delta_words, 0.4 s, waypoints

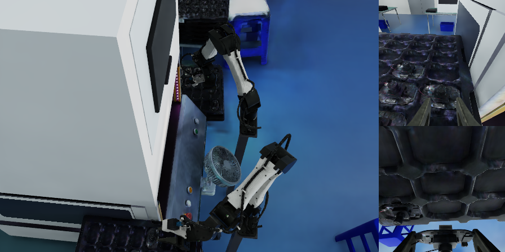R 126 1564 1234, 21 98 -1, 6 0 100, 69. L -91 1194 331, -96 29 2, 1 -2 100, 33. Camera 1431, 0 85 53, 100 0 0

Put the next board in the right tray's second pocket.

R right 10 down 6 near 1 tipnear 1 ccw 1 tipright 2 close 7 L left 6 up 12 near 6 tipnear 1 ccw 1 tipleft 2 open 1
